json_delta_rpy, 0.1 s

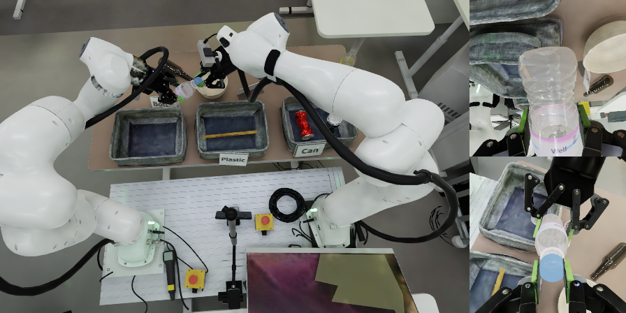R 438 86 283, 0 74 -67, 94 22 26, 30. L 438 163 213, 0 -67 -74, 100 1 0, 55. Camera -158 6 1070, 36 -2 -93, -7 -100 0

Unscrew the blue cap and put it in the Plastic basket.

{"right": {"position": {"x": 0.0, "y": -6.3, "z": 6.4}, "grip": 0.00}, "left": {"grip": 0.18}}
